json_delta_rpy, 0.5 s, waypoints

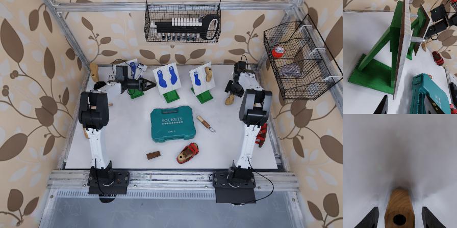R 508 -377 26, 23 -11 -97, -44 -90 0, 56. L 496 105 133, 20 -93 -31, -66 -36 66, 46. Camera -122 -27 947, 47 3 -88, 1 -100 -2

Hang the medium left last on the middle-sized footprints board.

{"right": {"position": {"x": -0.4, "y": -0.1, "z": 4.6}, "rotation": {"roll": 0.1, "pitch": 0.1, "yaw": 0.3}, "grip": 0.00}, "left": {"position": {"x": -0.4, "y": 0.1, "z": -1.0}, "rotation": {"roll": 0.1, "pitch": 0.1, "yaw": -0.3}}}
